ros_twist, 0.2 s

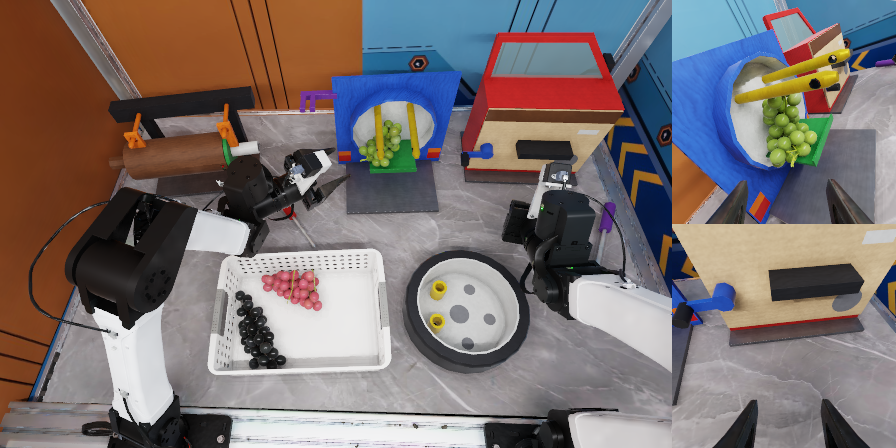R 393 -321 97, 85 -17 -50, -20 -98 0, 47. L 467 37 136, 54 -84 -3, -77 -48 -41, 56. Camera -5 -11 720, 50 7 -86, 3 -100 -6

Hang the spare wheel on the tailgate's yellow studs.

right_twist: {linear: {x: -0.075, y: 0.043, z: 0.022}, angular: {x: 0.14, y: 0.63, z: 0.08}}
right_gripper: {position: 0.046}
left_twist: {linear: {x: 0.000, y: 0.000, z: 0.000}, angular: {x: 0.00, y: 0.00, z: 0.00}}
left_gripper: {position: 0.056}
